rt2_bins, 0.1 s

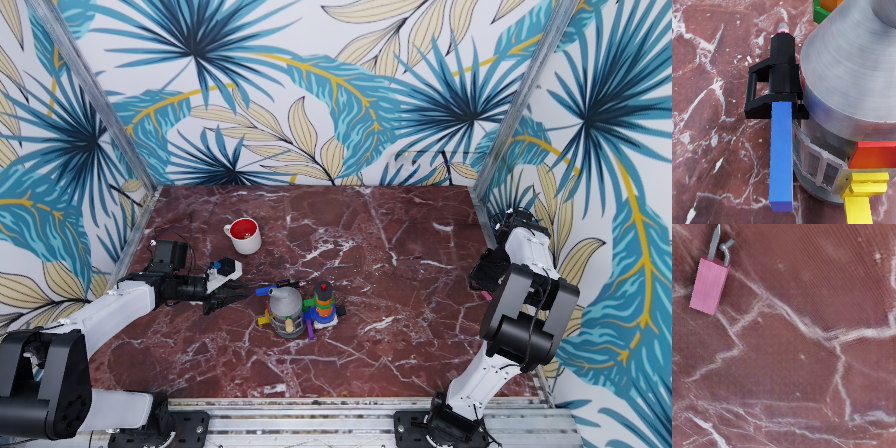R 321 -443 92, 11 8 -99, -79 61 -4, 27. L 276 146 132, 21 -83 -51, -97 -24 -1, 24. Camera -109 -65 883, 62 -1 -78, 0 -100 1

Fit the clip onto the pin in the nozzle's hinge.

0 129 119 124 127 131 117 183 128 128 128 128 128 128 190
